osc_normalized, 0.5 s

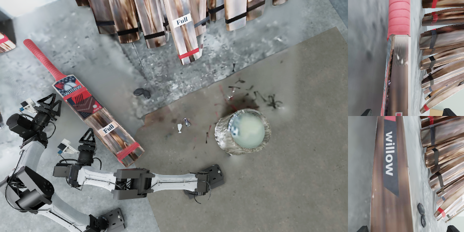R 393 137 77, 88 -40 -27, 10 -38 92, 71. L 614 239 73, 72 -64 -28, 15 -24 96, 65. Camera 176 -181 947, 16 -7 -98, -39 -92 0

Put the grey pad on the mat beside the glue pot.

[-0.172, 0.048, 0.514, 0.248, 0.032, 0.051, -0.36, -0.308, 0.346, 0.371, 0.025, 0.008, -0.004, -0.38]
